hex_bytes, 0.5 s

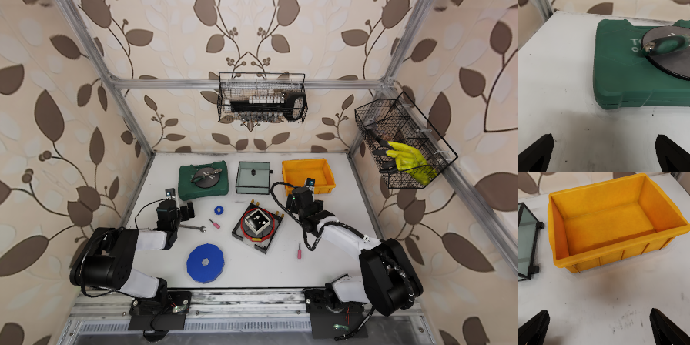R 188 771 477, 12 63 77, 98 6 -21, 95. L -349 821 482, -16 51 84, 98 1 18, 95. Camera 885, 0 78 63, 100 0 0

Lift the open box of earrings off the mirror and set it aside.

79B61F67374B5CF971000800800800800800800000
